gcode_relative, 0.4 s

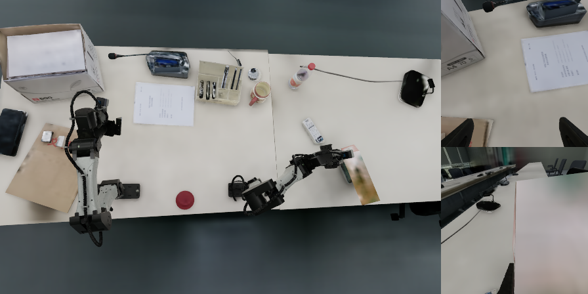R 156 -683 249, 23 -96 -15, -97 -22 -8, 5. L 296 312 225, 63 -10 -77, -17 -99 0, 94. Camera 9 8 1331, 15 -14 -98, -1 -99 14

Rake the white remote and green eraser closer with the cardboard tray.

T1 G91 G1 X-15.1 Y41.8 Z-1.8 A0.0 B-0.1 C-0.2 S0.0
T2 G91 G1 X0.0 Y0.0 Z0.0 A0.0 B0.0 C0.0 S93.9
